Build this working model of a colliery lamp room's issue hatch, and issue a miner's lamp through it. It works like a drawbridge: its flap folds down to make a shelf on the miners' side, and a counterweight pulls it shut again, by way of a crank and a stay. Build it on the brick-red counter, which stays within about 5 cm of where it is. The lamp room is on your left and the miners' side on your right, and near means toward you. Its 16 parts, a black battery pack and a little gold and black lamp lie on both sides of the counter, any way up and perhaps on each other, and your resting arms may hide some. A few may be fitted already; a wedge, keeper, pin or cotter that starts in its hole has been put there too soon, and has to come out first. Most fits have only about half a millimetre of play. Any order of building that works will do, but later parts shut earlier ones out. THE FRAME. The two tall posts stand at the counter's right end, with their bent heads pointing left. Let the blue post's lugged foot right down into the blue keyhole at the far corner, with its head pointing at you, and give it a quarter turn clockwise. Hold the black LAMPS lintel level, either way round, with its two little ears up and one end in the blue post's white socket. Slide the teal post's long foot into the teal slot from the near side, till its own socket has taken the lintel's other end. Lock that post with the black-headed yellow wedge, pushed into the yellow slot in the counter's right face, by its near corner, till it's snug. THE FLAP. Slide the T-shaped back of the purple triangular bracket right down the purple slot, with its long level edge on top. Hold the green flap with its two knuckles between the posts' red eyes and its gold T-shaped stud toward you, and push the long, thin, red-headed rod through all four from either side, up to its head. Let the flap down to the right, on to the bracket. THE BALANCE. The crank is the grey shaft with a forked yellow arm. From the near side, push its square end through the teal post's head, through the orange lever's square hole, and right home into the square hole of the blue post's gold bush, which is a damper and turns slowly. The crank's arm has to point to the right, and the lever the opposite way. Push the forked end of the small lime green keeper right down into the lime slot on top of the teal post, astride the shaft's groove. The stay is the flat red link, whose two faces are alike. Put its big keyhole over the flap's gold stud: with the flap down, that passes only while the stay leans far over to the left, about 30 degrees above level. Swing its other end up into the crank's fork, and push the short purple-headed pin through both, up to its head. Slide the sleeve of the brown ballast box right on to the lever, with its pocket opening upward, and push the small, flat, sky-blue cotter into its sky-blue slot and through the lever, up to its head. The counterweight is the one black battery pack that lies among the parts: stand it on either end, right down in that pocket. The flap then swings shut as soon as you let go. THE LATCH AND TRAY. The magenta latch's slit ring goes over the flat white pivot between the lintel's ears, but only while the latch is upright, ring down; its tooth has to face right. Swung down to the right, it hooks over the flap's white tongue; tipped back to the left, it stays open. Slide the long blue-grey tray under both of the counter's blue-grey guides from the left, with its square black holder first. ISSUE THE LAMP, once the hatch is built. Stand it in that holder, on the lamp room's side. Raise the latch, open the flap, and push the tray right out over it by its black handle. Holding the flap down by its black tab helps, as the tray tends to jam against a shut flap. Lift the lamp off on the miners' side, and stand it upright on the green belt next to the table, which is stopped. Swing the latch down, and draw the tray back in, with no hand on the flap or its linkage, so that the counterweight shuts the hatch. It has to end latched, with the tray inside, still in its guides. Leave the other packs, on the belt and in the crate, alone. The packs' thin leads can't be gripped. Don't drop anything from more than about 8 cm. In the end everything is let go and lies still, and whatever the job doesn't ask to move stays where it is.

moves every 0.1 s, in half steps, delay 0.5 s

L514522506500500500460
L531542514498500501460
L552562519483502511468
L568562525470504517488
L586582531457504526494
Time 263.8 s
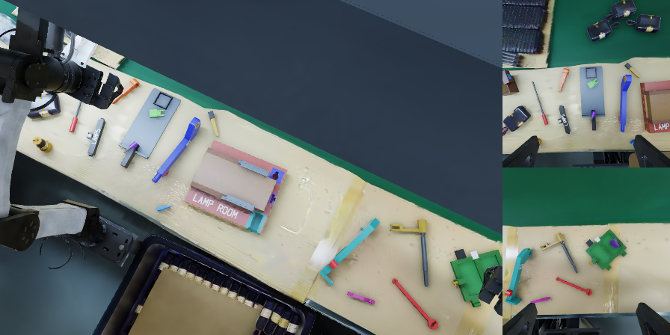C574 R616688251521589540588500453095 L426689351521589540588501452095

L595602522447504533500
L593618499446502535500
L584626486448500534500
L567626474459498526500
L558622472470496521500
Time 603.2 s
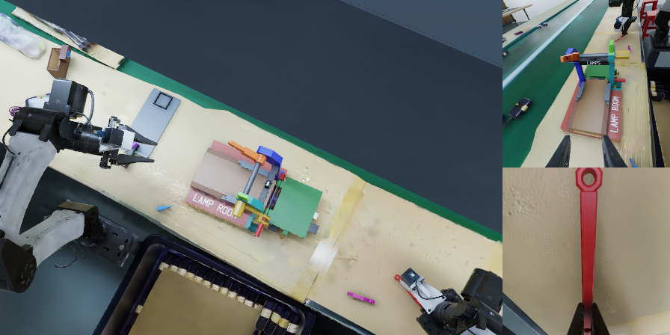C574 R600750238499600505579498561008 L453704316594533489481522404034

R379380572528542562492 L566424508563522456500
R379380577525540566492 L570422506568522453500
R377378580519534571492 L572426505571522450500
R375376586516530574492 L573428504575522448500
R374378593510524580492 L572430505578520446500
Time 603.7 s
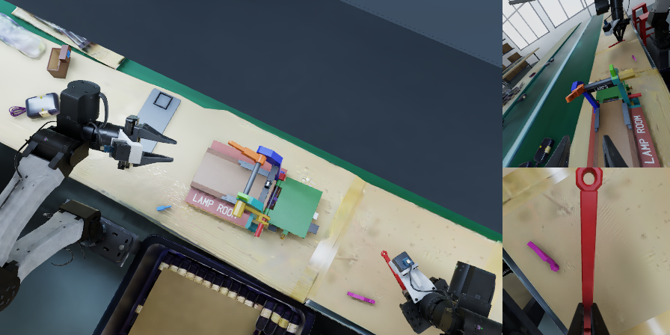C574 R580730250483595528588502548008 L465697315597517483476552418034

R373378595506518581492 L570430502579518444500
R369376597499508585492 L568422498585518441500
R366370599495502585492 L570422497587520437500
R365370597488494584492 L565430497582518440500
R365372593484486581492 L560444495577518444500
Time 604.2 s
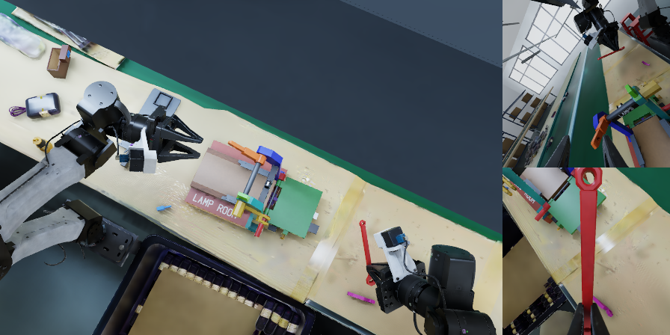C574 R556712263453579540587534535008 L480691314594502467479580444034

R379382581480480572492 L551456495569516451500
R392392571480478563492 L545462496562514454500
R411404555483476553492 L541470498554512460500
R424412544486476545492 L541478498549512463500
R439424534488478535492 L529484499537508471500
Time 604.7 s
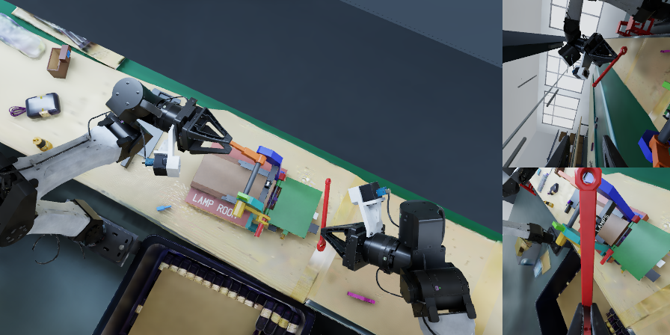C574 R530696280422553532561574527008 L494683312587493451499599484034

R448432530492480529492 L517488503523502480500
R468446516497486521492 L507492505515498486500
R484458508503492514492 L506490508511498490500
R495464503507496510492 L506490508509498491500
R498466505510498506492 L506490508507498492500
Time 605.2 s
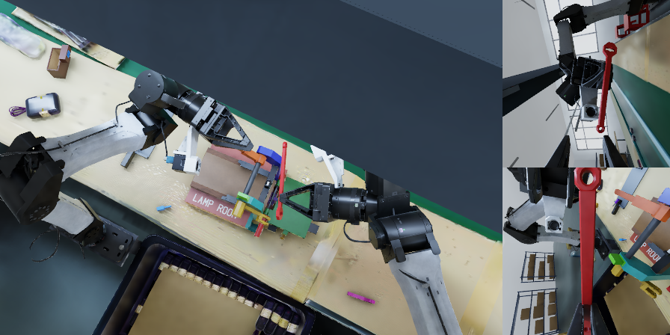C574 R512686292406531513533593517008 L502679311579492439519597512034

R499468507513498505492 L506492508504496494500
R497470508513498505492 L506498508
R499476507511498504492 L505498506
R501490506508500503492 L505498506
R500498504 L503498505
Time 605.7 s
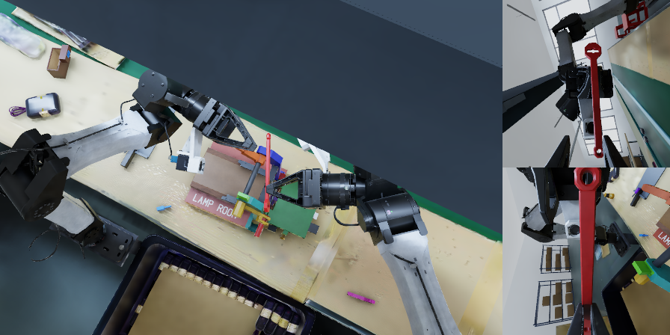C574 R508683293403525506526596511008 L502678311578492438524596518034

R502502504 L502498504
R501504502
R502506499
R502506499
R502506499
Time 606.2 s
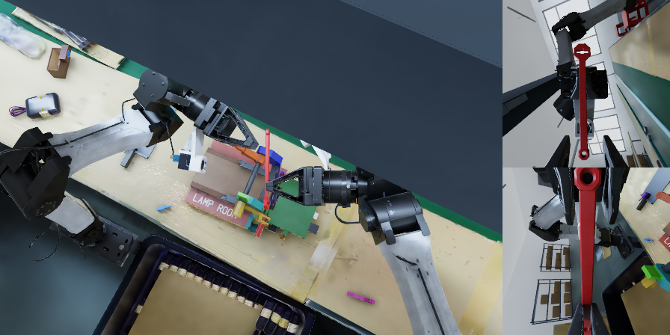C574 R508679294403522507523596518008 L503678311579491439525595519034

R502504499
hold
hold
hold
hold
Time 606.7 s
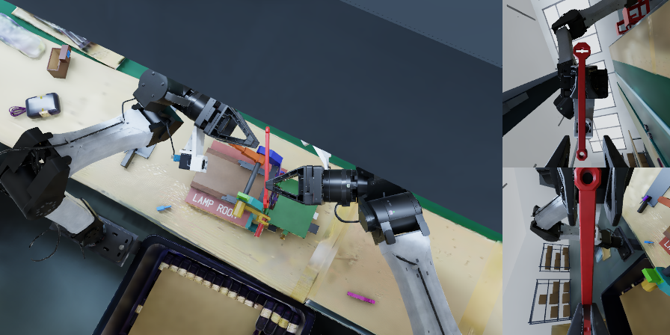C574 R508679294403522507523596518008 L503678312579491440525595519034

hold
L509496496
L517494494497498504500
L525492488
L530490483
L527492482
L523492484
L520494486
L518492487
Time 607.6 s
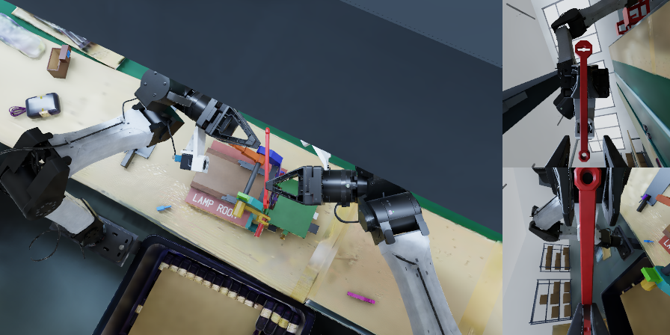C574 R508679294403522507523596517008 L505677311579491440524595518034

L515492490
L512492492
L508494494
L505496496
L503496496
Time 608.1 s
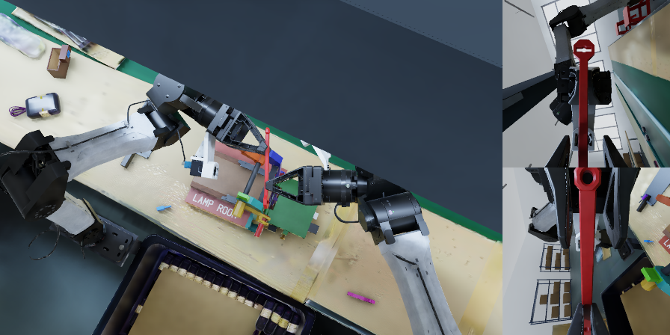C574 R508679294403522507523596517008 L509677308580492440523596517034

L503496496
L503496496
L501496497
hold
hold
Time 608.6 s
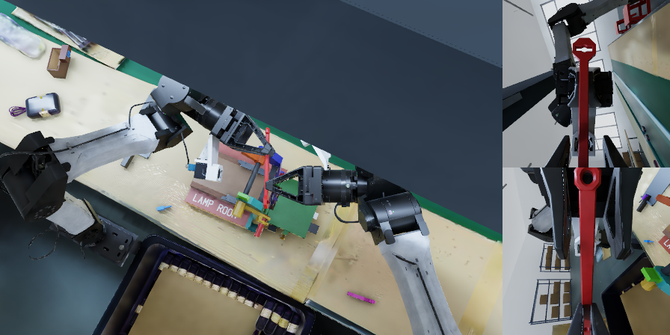C574 R508679294403522507523596517008 L511677307580492441523596517034

hold
L499500498499500498476
L499500498499500498476
L499500498499500498486
hold
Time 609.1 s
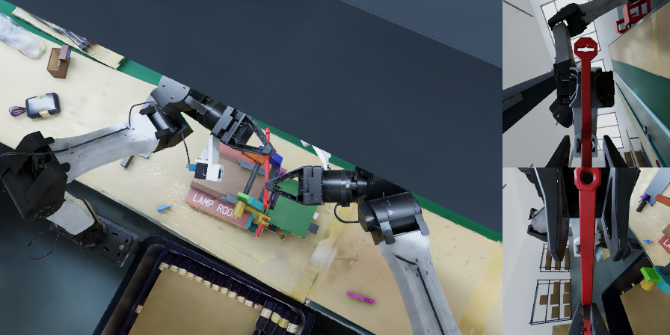C574 R508679294403522507523596517008 L511676307580492441523595518034

hold
hold
L500502500500500500491
L500504500500500500491
L500502500500500500493
